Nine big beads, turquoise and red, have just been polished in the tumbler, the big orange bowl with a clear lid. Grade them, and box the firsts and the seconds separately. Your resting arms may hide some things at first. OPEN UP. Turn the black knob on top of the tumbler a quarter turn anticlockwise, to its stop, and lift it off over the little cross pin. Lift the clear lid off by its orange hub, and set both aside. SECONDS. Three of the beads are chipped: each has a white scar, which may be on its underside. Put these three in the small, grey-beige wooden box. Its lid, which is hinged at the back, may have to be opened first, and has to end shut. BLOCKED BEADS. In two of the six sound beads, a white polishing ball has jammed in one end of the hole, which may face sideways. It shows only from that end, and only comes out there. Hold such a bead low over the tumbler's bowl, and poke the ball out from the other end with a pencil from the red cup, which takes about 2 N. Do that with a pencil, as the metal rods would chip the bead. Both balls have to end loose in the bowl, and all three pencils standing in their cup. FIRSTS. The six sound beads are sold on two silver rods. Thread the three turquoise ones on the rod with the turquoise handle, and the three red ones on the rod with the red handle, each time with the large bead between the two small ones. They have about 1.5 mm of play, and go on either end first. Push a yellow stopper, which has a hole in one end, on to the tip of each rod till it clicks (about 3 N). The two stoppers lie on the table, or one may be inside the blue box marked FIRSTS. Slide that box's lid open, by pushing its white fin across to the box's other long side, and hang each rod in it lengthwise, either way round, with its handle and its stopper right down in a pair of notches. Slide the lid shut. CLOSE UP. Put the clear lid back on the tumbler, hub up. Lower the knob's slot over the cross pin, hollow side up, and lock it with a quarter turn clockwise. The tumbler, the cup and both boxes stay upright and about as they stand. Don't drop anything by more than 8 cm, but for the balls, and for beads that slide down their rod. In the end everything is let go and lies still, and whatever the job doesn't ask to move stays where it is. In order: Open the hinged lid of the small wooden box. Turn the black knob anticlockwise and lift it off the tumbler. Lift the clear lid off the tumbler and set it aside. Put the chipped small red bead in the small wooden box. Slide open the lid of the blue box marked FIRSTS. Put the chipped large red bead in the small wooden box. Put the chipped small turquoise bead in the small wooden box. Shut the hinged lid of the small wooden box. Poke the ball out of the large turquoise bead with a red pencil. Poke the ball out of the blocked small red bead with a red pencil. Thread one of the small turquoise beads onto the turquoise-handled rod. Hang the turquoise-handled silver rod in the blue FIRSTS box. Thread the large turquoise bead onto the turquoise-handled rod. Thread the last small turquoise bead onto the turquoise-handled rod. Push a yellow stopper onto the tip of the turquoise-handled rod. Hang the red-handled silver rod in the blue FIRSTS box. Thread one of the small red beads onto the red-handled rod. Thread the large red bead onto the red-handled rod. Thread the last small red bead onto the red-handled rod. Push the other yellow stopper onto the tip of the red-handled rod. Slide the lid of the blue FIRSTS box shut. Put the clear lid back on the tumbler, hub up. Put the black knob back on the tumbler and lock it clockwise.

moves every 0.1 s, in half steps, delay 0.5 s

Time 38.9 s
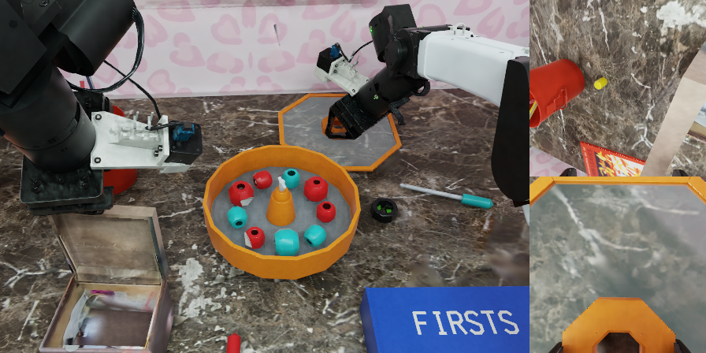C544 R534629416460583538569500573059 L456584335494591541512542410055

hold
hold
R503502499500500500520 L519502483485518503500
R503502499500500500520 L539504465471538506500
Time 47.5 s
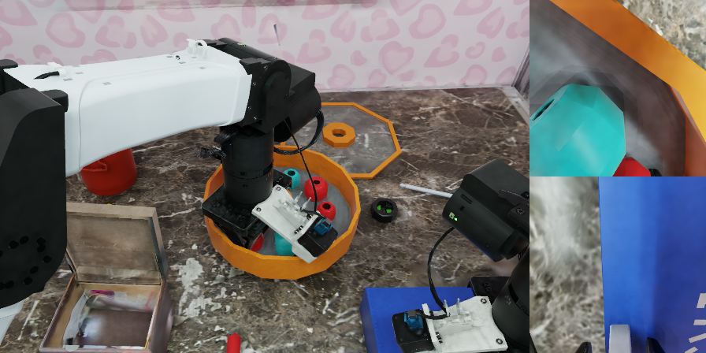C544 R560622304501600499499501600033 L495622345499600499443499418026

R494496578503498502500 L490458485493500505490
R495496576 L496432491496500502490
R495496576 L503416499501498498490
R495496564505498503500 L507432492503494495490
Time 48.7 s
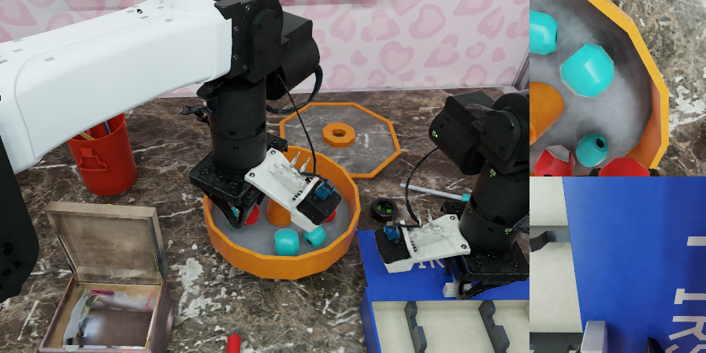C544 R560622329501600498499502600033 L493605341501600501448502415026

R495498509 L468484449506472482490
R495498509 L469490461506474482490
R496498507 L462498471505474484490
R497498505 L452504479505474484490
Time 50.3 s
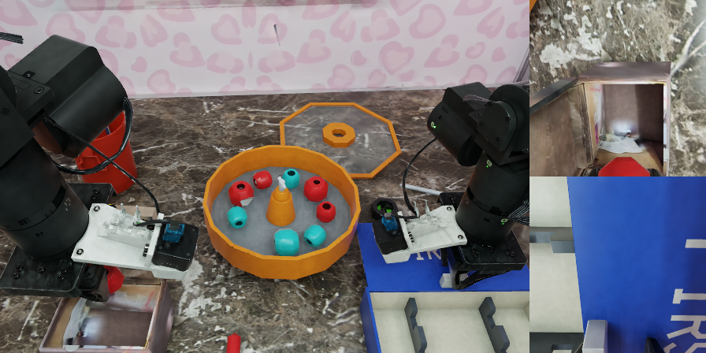C544 R560621332501600500498500600033 L460598314512598513491514401026

L497510512501498494490
L502508513501500494490
L507508511501502494490
L512506512501502494490
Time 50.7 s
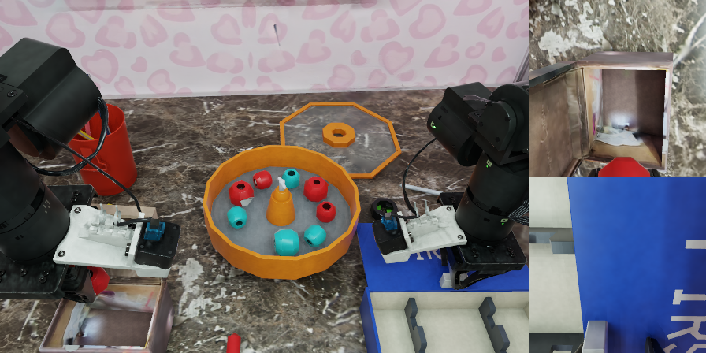C544 R560621332500600500498500600033 L456598314513598514494515401026

L514506513501502494490
L514506513501502494490
L514506513
L510506511
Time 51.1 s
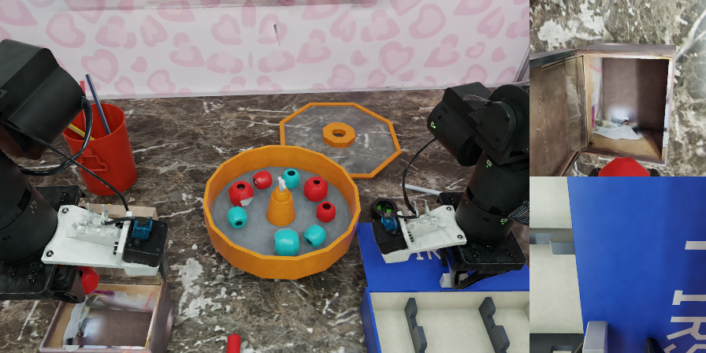C544 R560621332500600500498500600033 L454599314513598514496515401026

L508506507
L504506505
L502506501
hold
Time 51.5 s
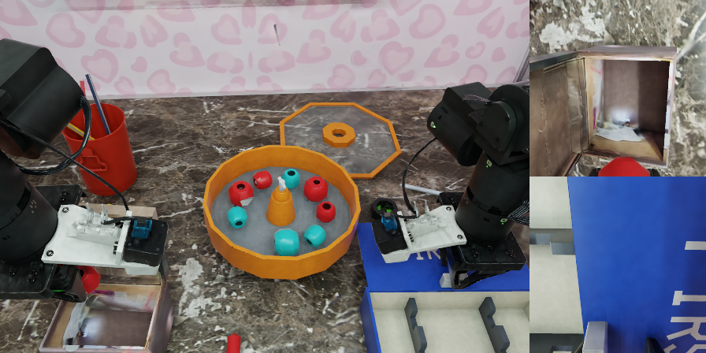C544 R560621332500600500498500600033 L454599314514598515496516401026

hold
hold
hold
R501488494498502499500 L506516510506494506490
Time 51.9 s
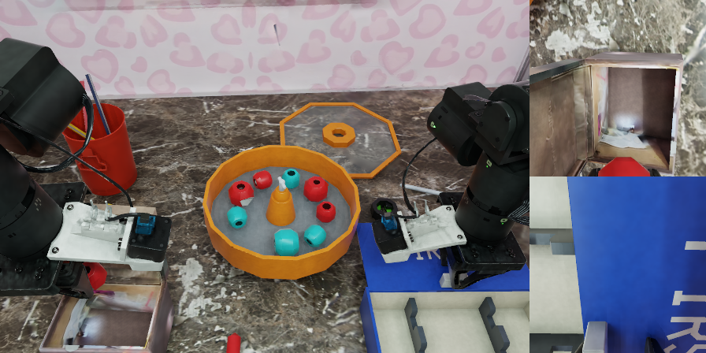C544 R560621332500600500498500600033 L456599316516597515496516401026

R501476487 L511532520510490511490
R503454488 L516550521510490515490
R502434489 L517556522510490518490
R502428489 L517556519509490517490
R503430488 L515556518510492515490
R506454478 L509552517507492511490
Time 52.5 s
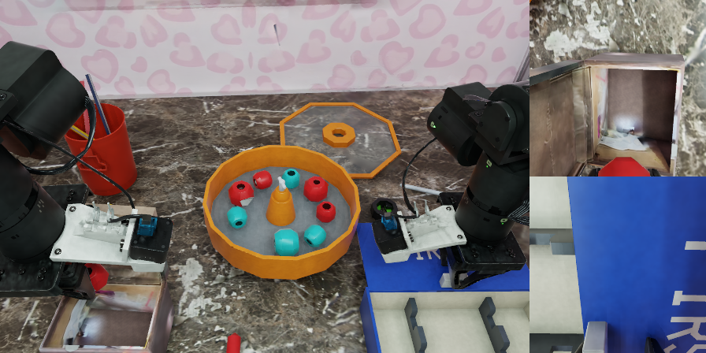C544 R560621332500600500498500600033 L456601316516598515496516401026

R508474475495500497500 L502548517508494507490
R507486476 L499538518507494504490
R504488481 L500526516507496504490
R505488484 L500520516507496504490
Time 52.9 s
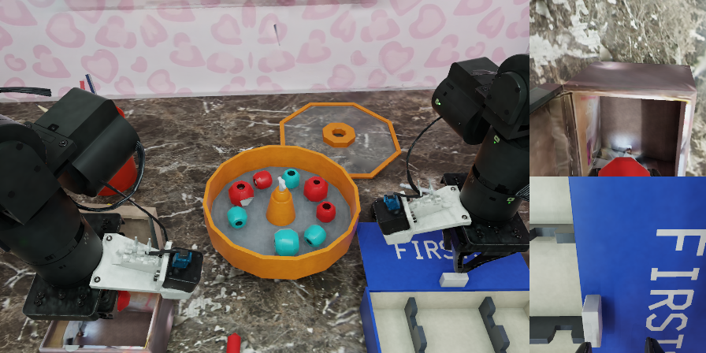C544 R559613334499600501499499600033 L459611316508598515495516401026

R504488486 L498518515507496504490
R503490488 L496518511505496503490
R502494492 L496518511505496503490
R502498497 L496516511505496503490
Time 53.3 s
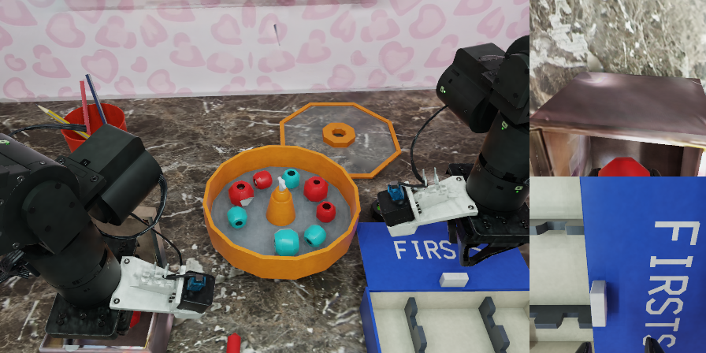C544 R559610333500600500499500600033 L460619316505599515495515401026

L497518510505496503490
L497514510505496503490
L495508509504496505490
L495502509504496505490
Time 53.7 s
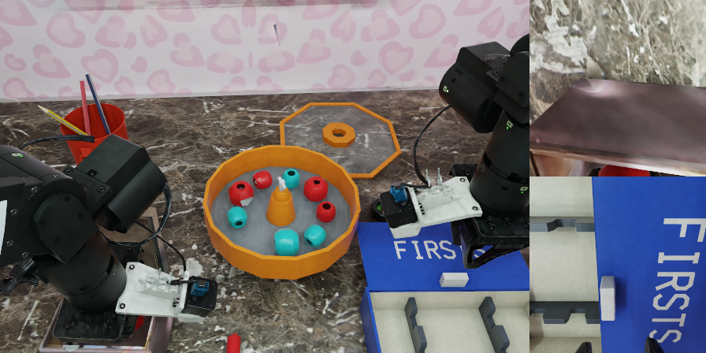C544 R560609331500600500499500600033 L460622317505599516495516401026

L495500509504496505490
L495500509504496505490
L493500508504496505490
L494500506
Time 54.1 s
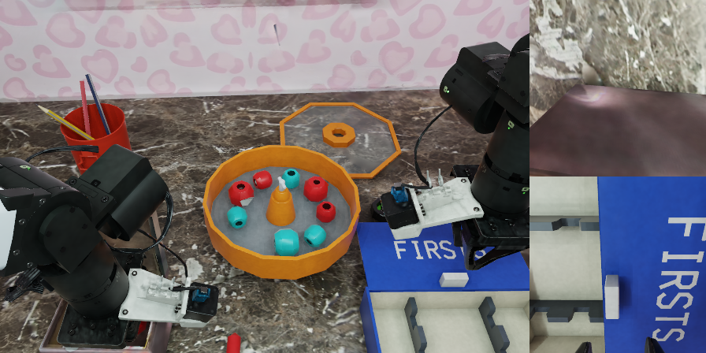C544 R560609331500600499499501600033 L460625317505599516495516401026

L498498503
L499498502
hold
hold
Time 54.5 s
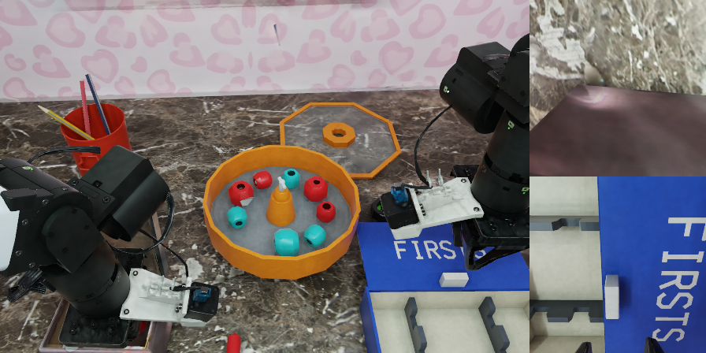C544 R560609331500600499499501600033 L460625318504599517496517401026

hold
L499500495497500501514
L496500491495500501509
L492478482494500503506
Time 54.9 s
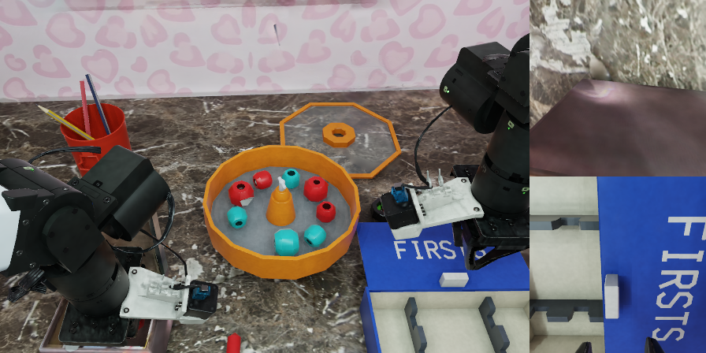C544 R560609331500600499499501600033 L459625318502598518497518402026

L488454472491500504500
L489422471491498504500
L494396475495494501500
L507384469496486500506
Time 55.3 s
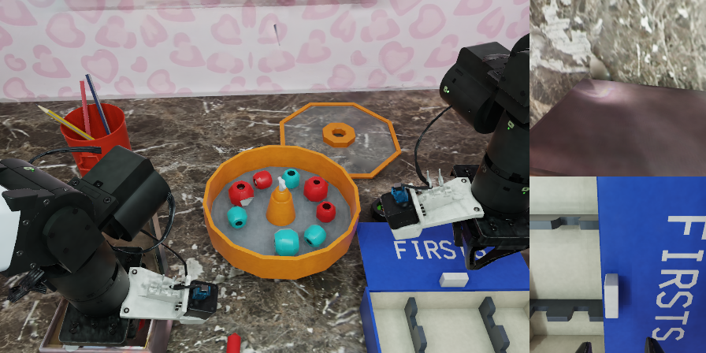C544 R560609331501600499499501600033 L459625318502598518497518402032

L514384460495480501506
L528386456496476500500
L534386462496472500500
L535402479496468495500
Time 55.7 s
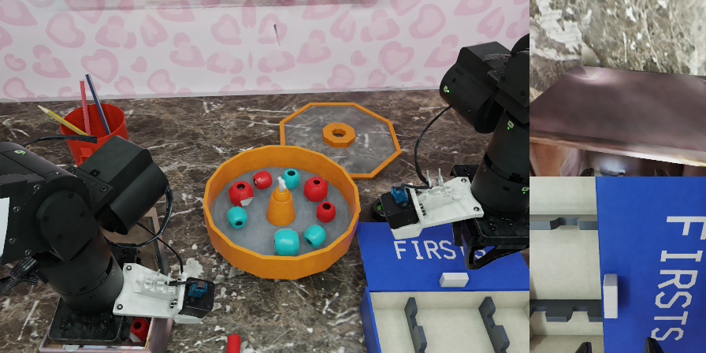C544 R560609331500600500499500600033 L459619316500599515498515401034

L535424492496466495500
L533454515494456494500
L539468532493450491500
L549484570494436487500
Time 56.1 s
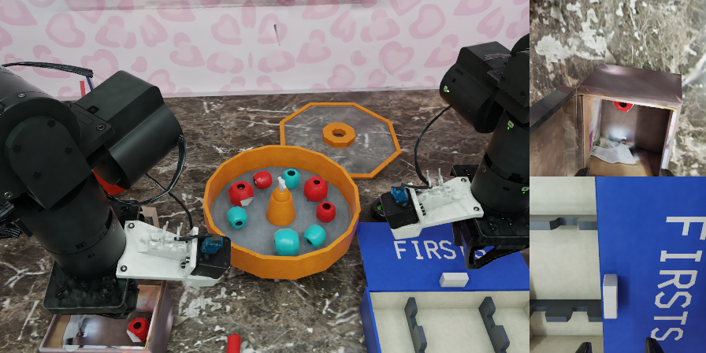C544 R560609331500600500499500600033 L465601314503598517504517402040

L557498596497426482500
L557518617496418479500
L551534627497414477500
L546546631498414476500
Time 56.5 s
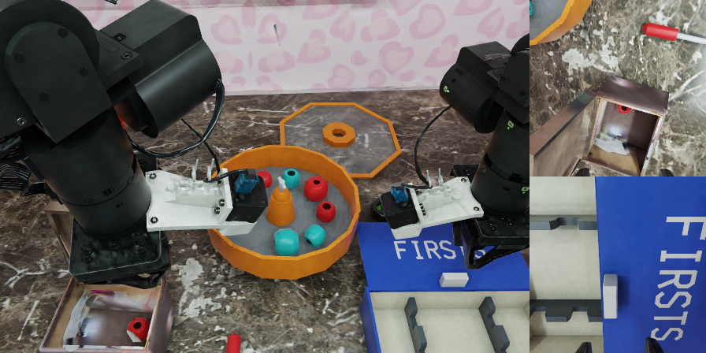C544 R560609331500600500499500600033 L473588315504598518520517404040

L541554631498414476500
L536560625498418476500
L532562623497420477500
L525552603499436481500
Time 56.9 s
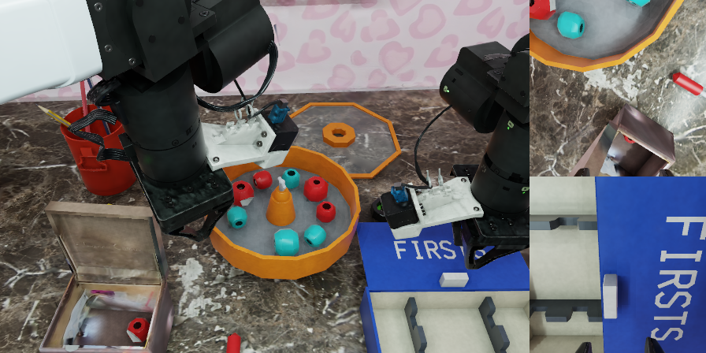C544 R560609331500600500499500600033 L482590330503599517553513416040

L521542587499452486500
L511520548499472490500
L506504525500484493500
L500496507500492496500
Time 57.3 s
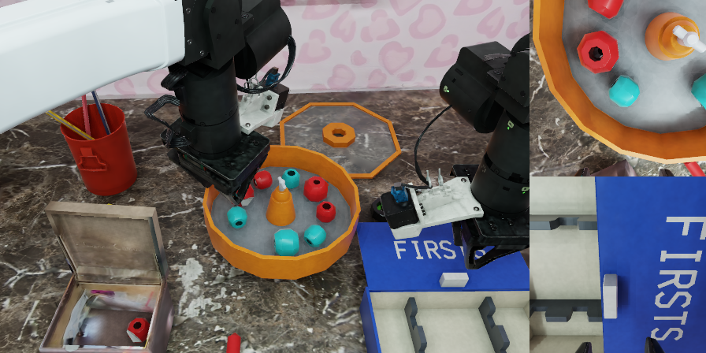C544 R560609331500600500499500600033 L488601350503599516583506445040

L499494506
L499494506
L500494504
L500494504
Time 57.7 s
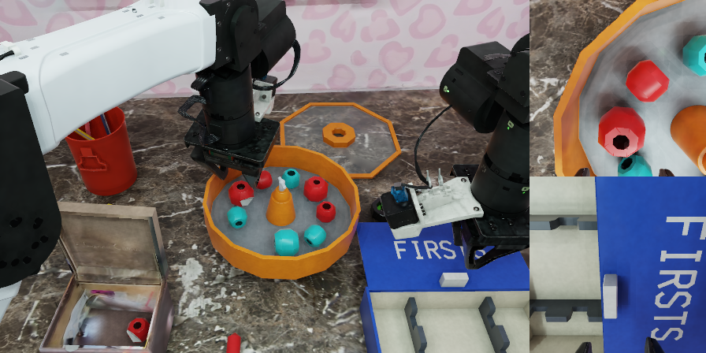C544 R560609331500600500499500600033 L491609362505598517594501466040

L498496503
L498498503
hold
hold
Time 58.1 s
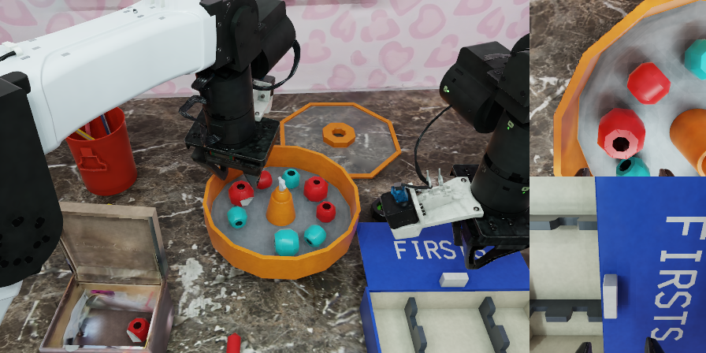C544 R560609331500600500499500600033 L491609362505598517595501468040

hold
hold
hold
hold
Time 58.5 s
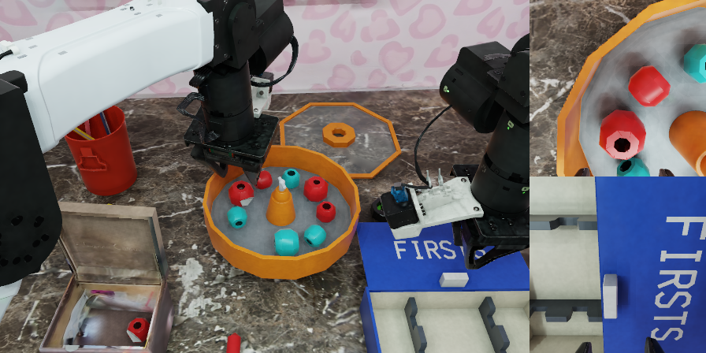C544 R560609331500600500499500600033 L491608363506598517595500468040

L501518503
L501532505
L501532505
L501542503
L500542504
L500542504
L500534504
L501530505
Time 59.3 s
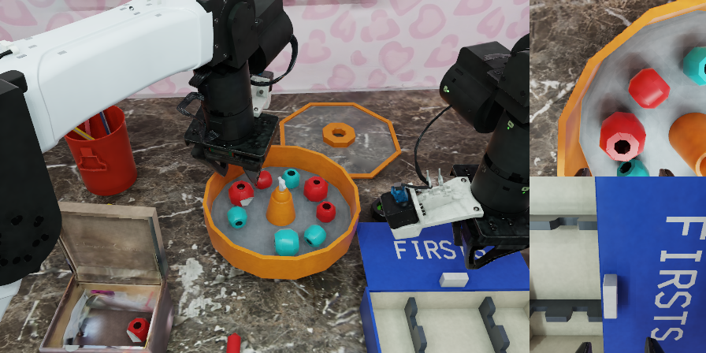C544 R560609331500600500499500600033 L491609363506598518595500469040

L500532504
L500532504
L500534504
L500532504
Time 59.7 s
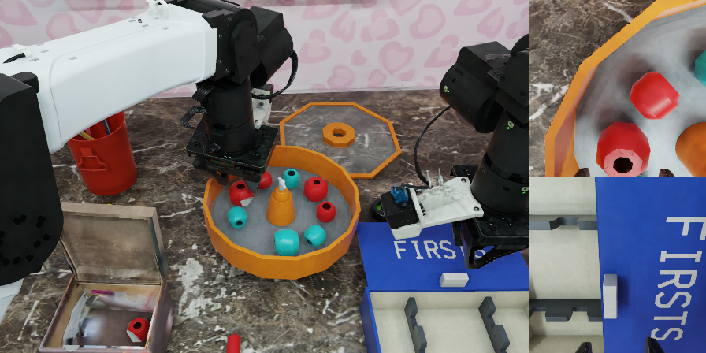C544 R560609331500600500499500600033 L491613363506598517595500469040

L499526502
L497522501
L497518498
L497518498
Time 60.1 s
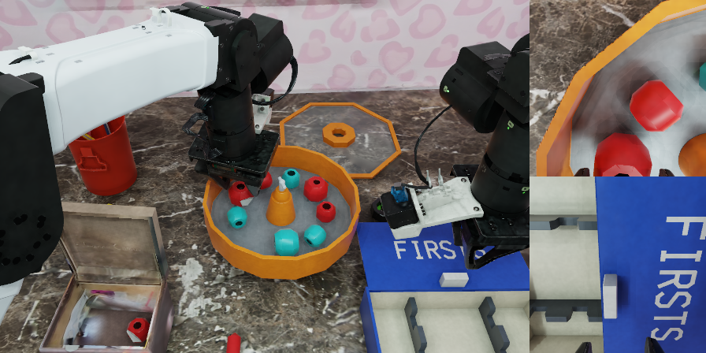C544 R560609331500600500499500600033 L491616364506598517595500469040

L497518498
L497516498
L497512498
L498508499
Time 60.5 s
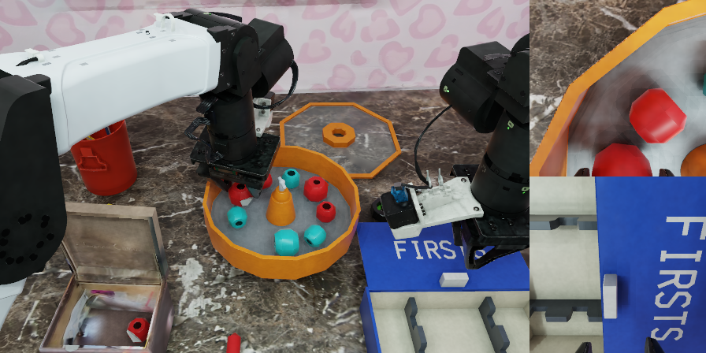C544 R560609331500600500499500600033 L492617365506598518595500469040

L500504500
hold
hold
hold
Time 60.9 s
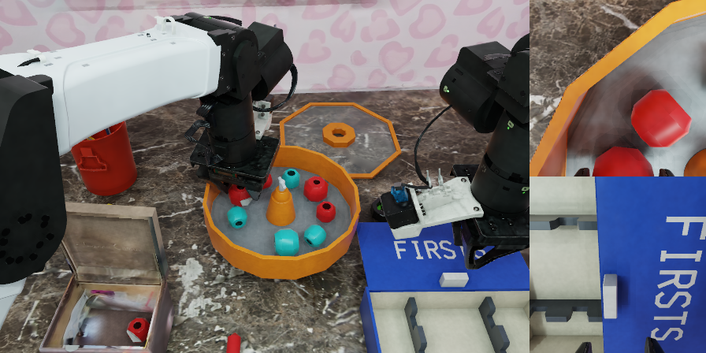C544 R560609331500600500499500600033 L491618364506598517595500469040

hold
L496502495497502501483
L494502490496500502483
L491478483494500503488
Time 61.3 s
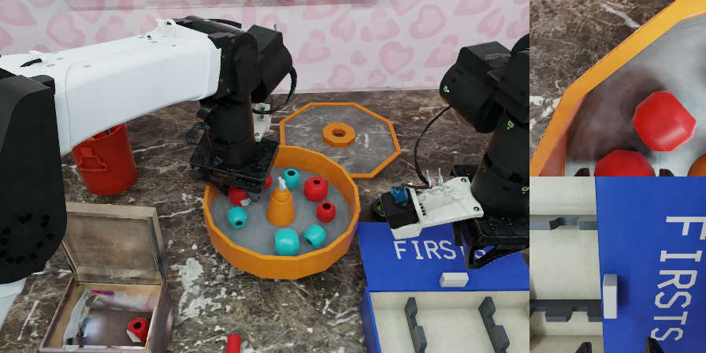C544 R560609331500600500499500600033 L491619364506598517595500469040

L487454474493500505489
L491428476494502503489
L500408484500504500490
L510412483506510497490
L514432471506514497490
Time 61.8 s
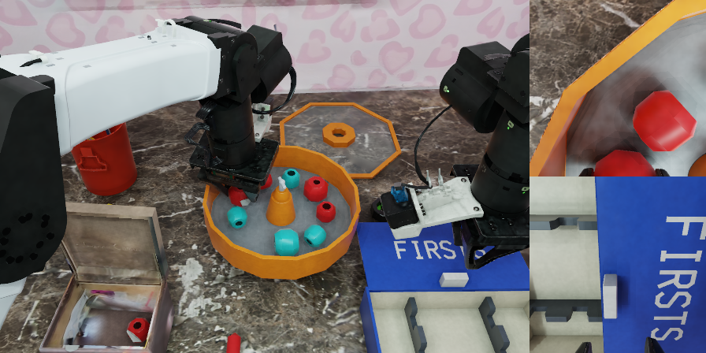C544 R560609331500600500499500600033 L491619364506598517595500468035

L518444434506528501490
L529434403510540499490
L532422375513554498490
L531414368516562496490
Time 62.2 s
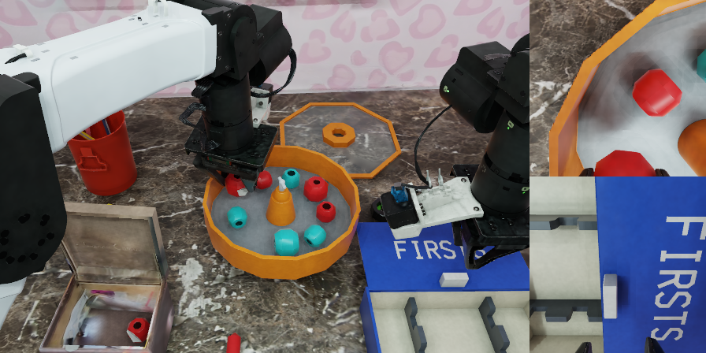C544 R560609331500600500499500600033 L491611363506599516595500468035

L517424376517566494490
L503438381516568496490
L482456397514570496490
L470464408514574496490
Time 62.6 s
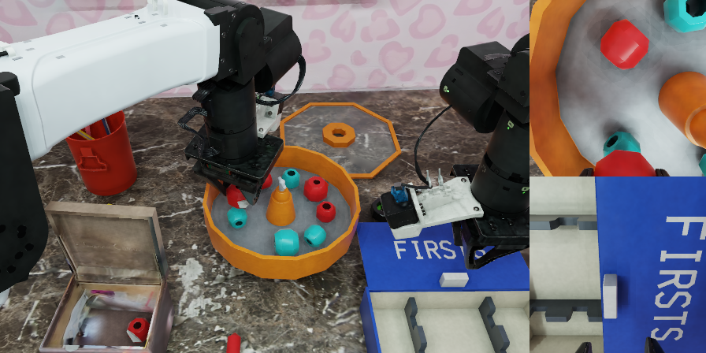C544 R560609331500600500499500600033 L492609353504599512589502455035

L450474427514578496490
L434482438515582495490
L413494454515584495490
L396502467516586496490
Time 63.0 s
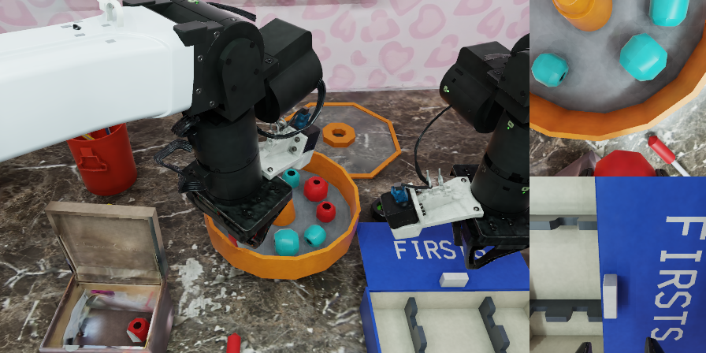C544 R560609331500600500499500600033 L493602331508599513570504428035

L384512488516580496490
L383518498516576496490
L397518509514562496490
L412514511514552496490
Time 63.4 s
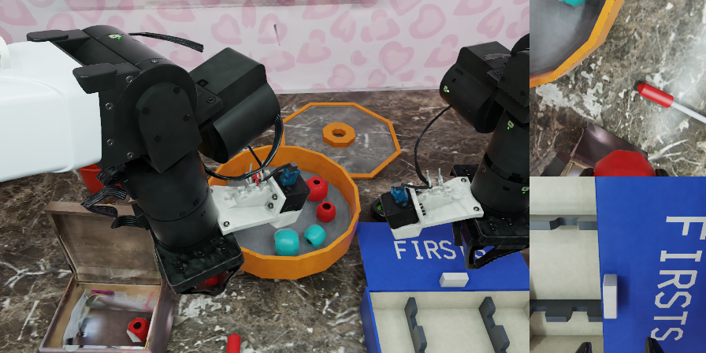C544 R560609331500600500499500600033 L483602318512599511539506408035

L447512515513538494490
L471512518513524494490
L499526518514516492490
L515538518514508492490
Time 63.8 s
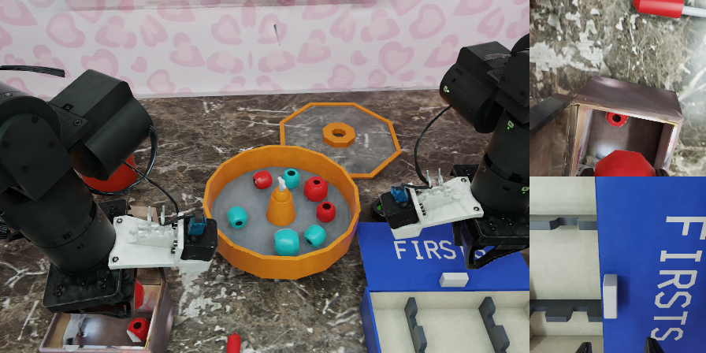C544 R560609331500600500499500600033 L461607315514599510510508401035

L518552506506504494490
L517554498500502496490
L516532500
L514510504503502495490
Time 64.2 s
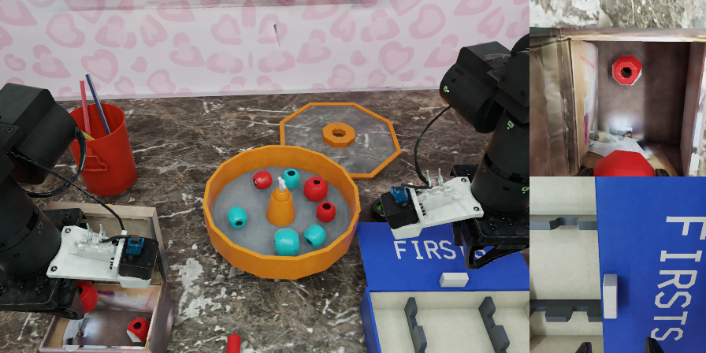C544 R560609331500600500499500600033 L449612318515598510496511401035

L513490510507500492490
L512488507506500494490
L512488503503500495490
L512488500503500495490
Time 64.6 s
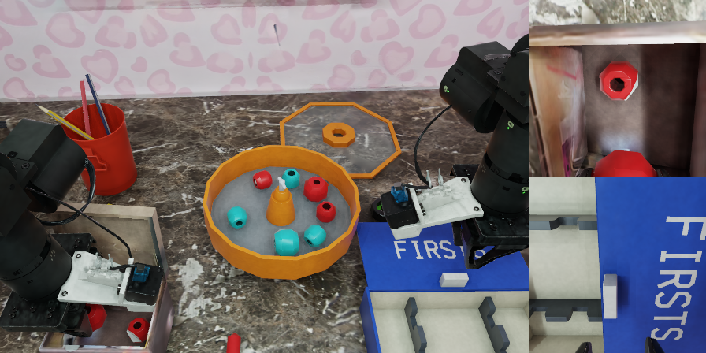C544 R560609331500600500499500600033 L450622317515598509494510401035

L510490499
L507490500
L504490500
L503494502
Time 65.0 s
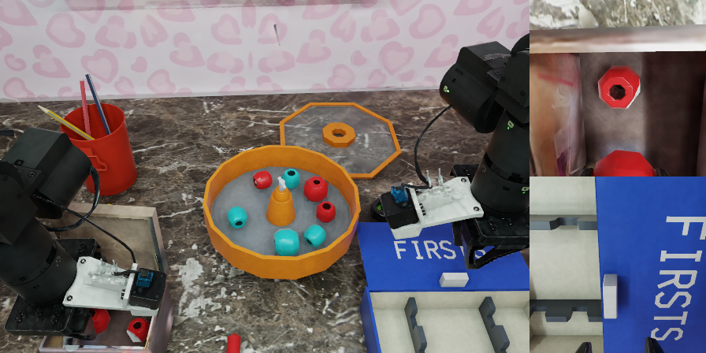C544 R560609331500600500499500600033 L450623318515598510493511401035

hold
hold
hold
hold
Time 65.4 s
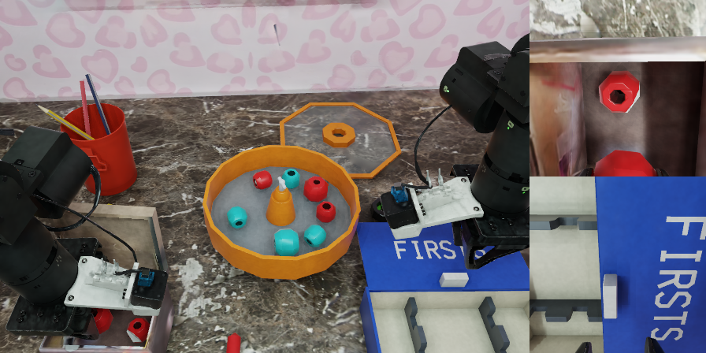C544 R560609331500600500499500600033 L451623318517598510493512401035

L498500496497500501514
L496500491495502501508
L491478481492502502505
L486456473489502503500
L483426469490500501500
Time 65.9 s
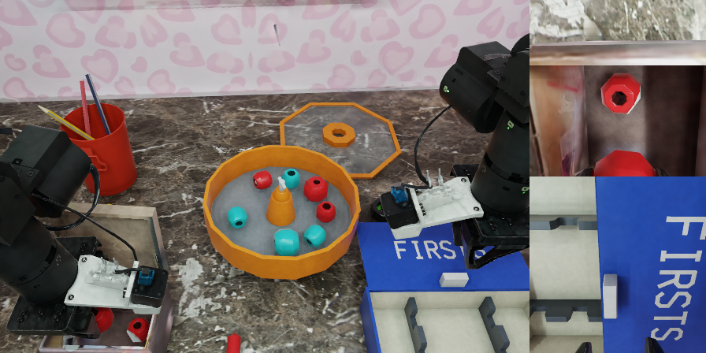C544 R560609331500600500499500600033 L451622318517598511494512401035

L484412465488500500500
L479400448484496495500
L475394432479494492500
L478396431478492490500
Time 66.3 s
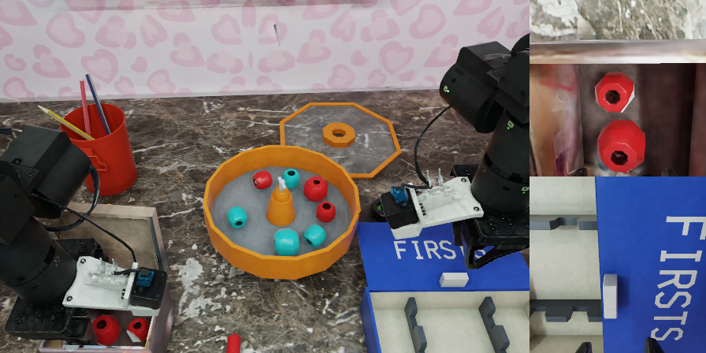C544 R560609331500600500499500600033 L451621316517598509494510401043

L483400434479490488500
L493420452480488483500
L499436469479486481500
L514452496474480473500
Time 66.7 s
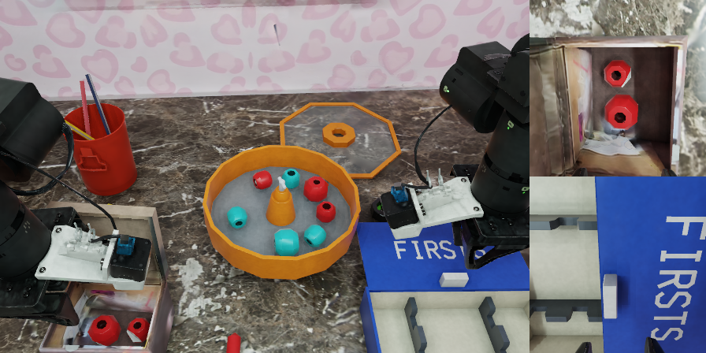C544 R560609331500600500499500600033 L450606315519598509496510401043

L528462519471474467500
L544472551463462457500
L555476572456454449500
L558476587453450445500
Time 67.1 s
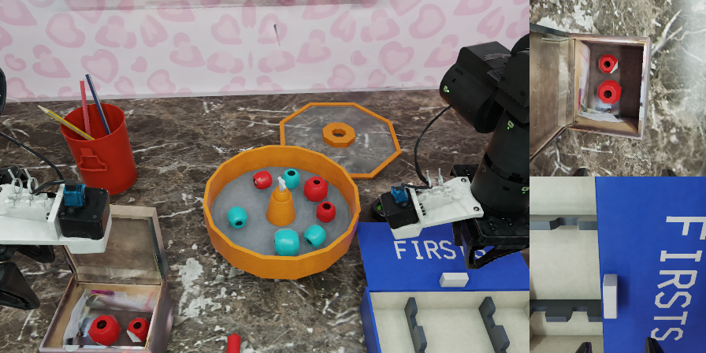C544 R560609331500600500499500600033 L448589310526596508503507400043

L559476593453448442500
L554476590456450444500
L551476590460454446500
L543488588469462454500
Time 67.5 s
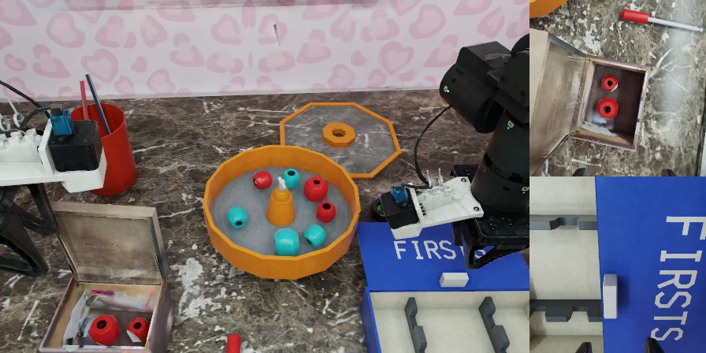C544 R560609331500600500499500600033 L451583315541591501517493402043

L537500587478468462500
L534526585484474468500
L535548587489476471500
L533580586491480476500
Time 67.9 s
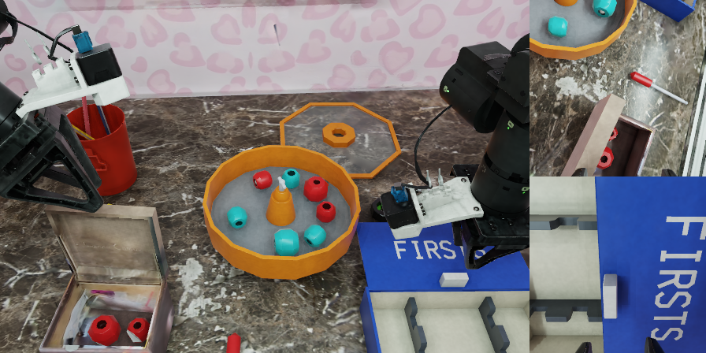C544 R560609331500600500499500600033 L459581330563578495536466413043

L530610580489484480500
L526608559486490485500
L521596540485494489500
L513558521491496492500
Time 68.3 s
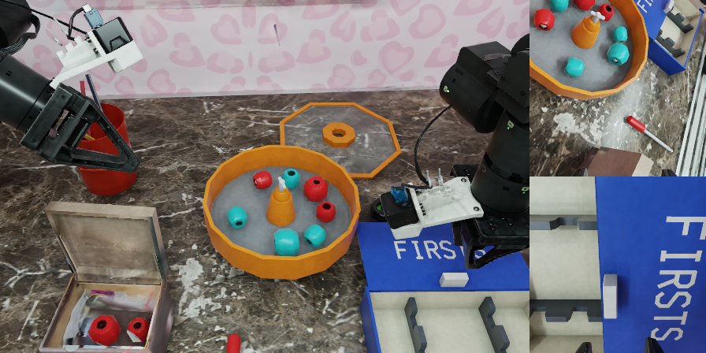C544 R560609331500600500499500600033 L465582342576565498541450424043

L507530511497498494500
L504516505
L503514502
L503516499495500497500
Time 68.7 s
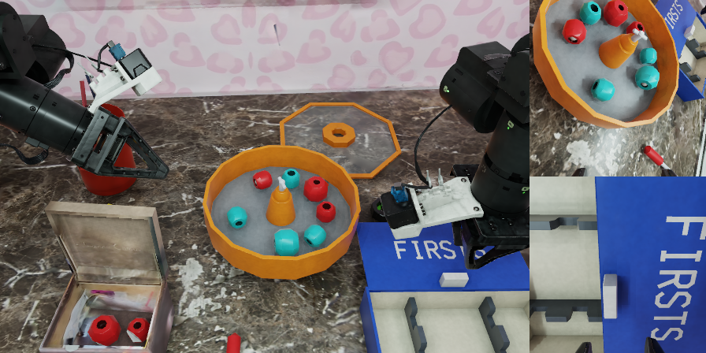C544 R560609331500600500499500600033 L469599352581559499543440433043

L502516497495500497500
L502516497495500497500
L501514498
L500508500
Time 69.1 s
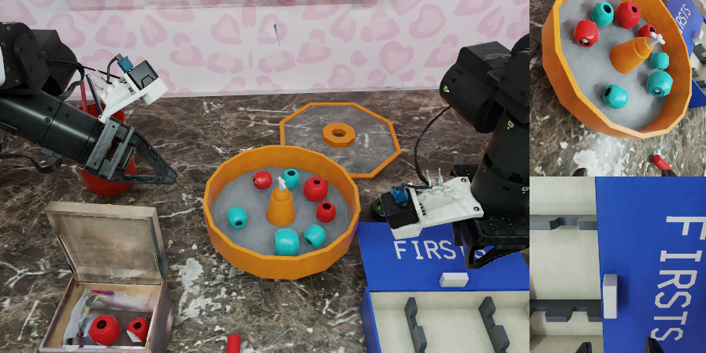C544 R560609331500600500499500600033 L469600354581558500543440433043

hold
hold
hold
L499504495481492517500
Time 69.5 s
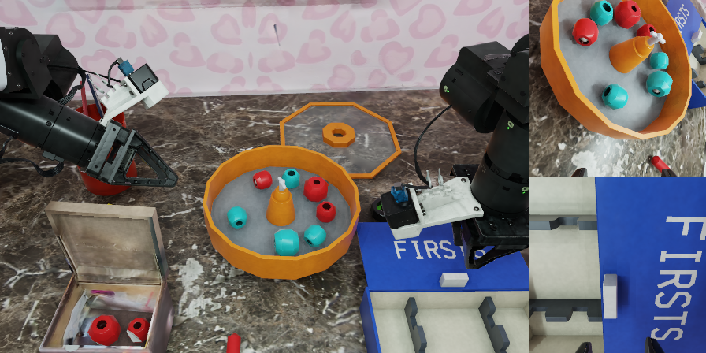C544 R560609331500600500499500600033 L470602353582557500543438434043

L500510488462482533500
L507508488450472550494
L511502490446466561494
L511500493450460566500
L506502497455456569500
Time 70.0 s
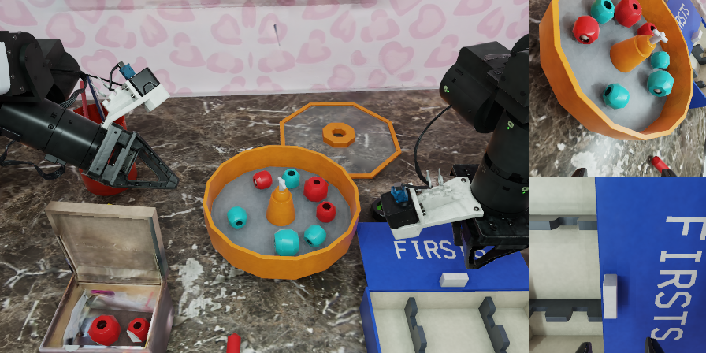C544 R560609331500600500499500600033 L470603353582557499542437435043

L504510498461450570500
L502512501467446571500
L502516504475440571500
L502516508484436572500
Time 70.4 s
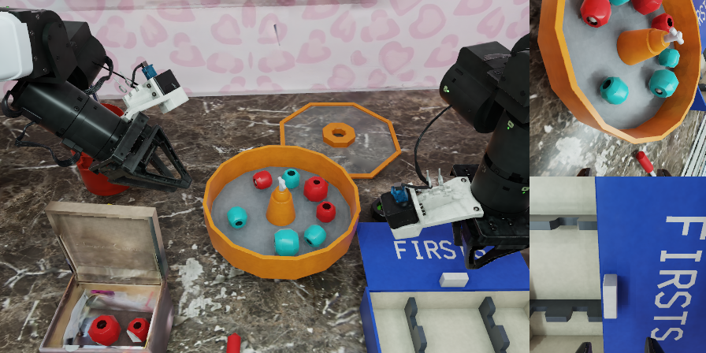C544 R560609331500600500499500600033 L474602352571570494559435452037

L503520511495432569500
L503522515503430567500
L506524517512430563500
L507524523519430558500
